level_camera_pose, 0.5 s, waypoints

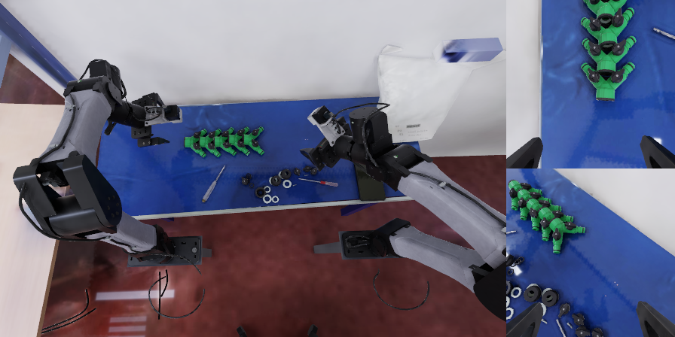R 169 649 303, -52 69 51, 68 -2 73, 91. L -256 664 356, 42 88 22, 6 22 -97, 91. Camera 802, 0 95 32, 100 0 0
R542662326448569551568498573091 L436666339542588522506522403091

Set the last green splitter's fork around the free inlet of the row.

R542662326449569550569498573092 L435662337542588523504524403092
